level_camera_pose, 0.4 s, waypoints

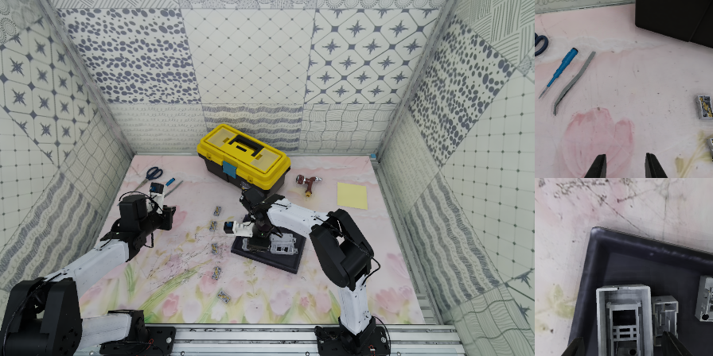R -46 839 396, -26 96 1, 7 1 100, 54. L -340 761 483, 14 59 80, 98 0 -17, 28. Camera 886, 0 77 63, 100 0 0
R489710349474596501507501600054 L415690371514559580598500483028

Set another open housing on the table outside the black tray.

R489712349475597501507501600054 L415690371514559580598500483029
